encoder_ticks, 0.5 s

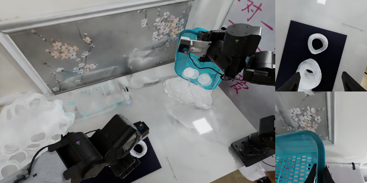R joints 42 71 55 3 51 -72, 355 -258 330, 98 -16 -14, 12 -16 98, 12. L joints -67 82 58 -43 3 5, 121 101 124, 11 -38 -92, -96 -29 0, 73. Camera -12 114 655, 54 -20 -82, -35 -94 0
2528,2852,2672,2079,2628,1226,12,1287,2984,2710,1558,2080,2110,73

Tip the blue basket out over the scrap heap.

2662,2950,2579,2457,2821,947,0,1287,2984,2710,1558,2080,2110,73
